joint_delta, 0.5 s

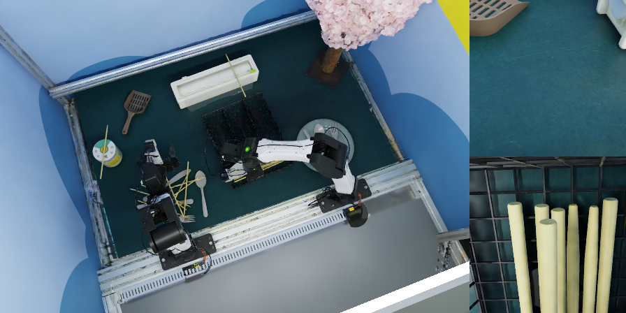R joints 57 114 80 -56 0 -36, 200 -2 29, 0 1 -100, 100 5 0, 4. L joints 5 90 20 47 16 0, 380 291 72, 90 -20 -39, -17 -98 9, 93. Camera -124 168 1364, 28 -10 -95, -33 -94 0

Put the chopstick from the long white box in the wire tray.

R500491511481500495511
